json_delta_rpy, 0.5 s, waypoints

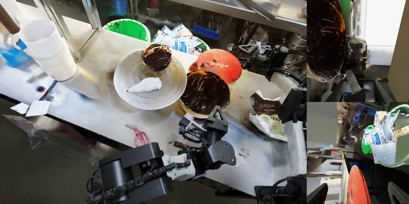R 702 -284 28, 67 71 -19, 4 -29 -96, 94. L 262 -32 188, 97 -26 -5, 5 0 100, 43. Camera 3 190 745, 46 0 -89, 2 -100 1

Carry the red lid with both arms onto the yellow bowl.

{"right": {"position": {"x": -5.0, "y": 5.8, "z": 2.5}, "rotation": {"roll": 0.9, "pitch": -0.5, "yaw": 3.1}}, "left": {"position": {"x": 0.1, "y": -0.1, "z": -0.1}, "grip": 0.45}}
